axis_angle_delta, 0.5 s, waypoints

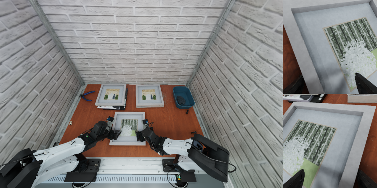R 217 -64 41, 64 46 -62, 39 -89 -25, 87. L 219 132 39, 52 -44 -73, -40 -88 25, 83. Camera -45 -57 802, 63 -1 -78, 0 -100 1

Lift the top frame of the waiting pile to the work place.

right position: 0.4 0.8 0.0; rotation: 0.86 -0.48 0.19 6.7; gripper: 8.6
left position: 1.8 -1.8 1.0; rotation: -0.68 -0.73 -0.09 7.2; gripper: 8.2
